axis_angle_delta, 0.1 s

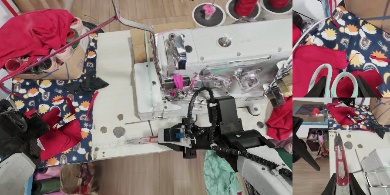R 237 0 106, 6 86 -51, 99 0 13, 21. L 301 435 44, 60 43 -68, 60 -80 3, 50. Camera 133 36 649, 40 2 -92, 2 -100 -1

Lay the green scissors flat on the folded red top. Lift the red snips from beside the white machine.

right position: 0.8 0.8 2.3; rotation: 0.69 -0.66 0.29 4.4; gripper: 0.0
left position: 0.8 1.1 1.4; rotation: 0.81 -0.57 -0.12 5.2; gripper: 0.9
